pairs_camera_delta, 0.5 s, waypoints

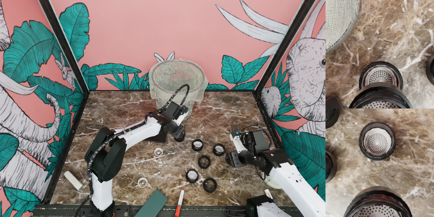R 321 215 816, -11 22 97, 97 -18 16, 53. L 74 103 919, 36 21 91, 76 50 -42, 52. Camera 890, 0 -64 -77

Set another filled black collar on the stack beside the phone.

R: position x=+0 y=+0 z=+0 grip=-41 | L: position x=+13 y=-1 z=+24 rotation rx=+1.5 ry=+1.1 rz=-1.0 grip=-40
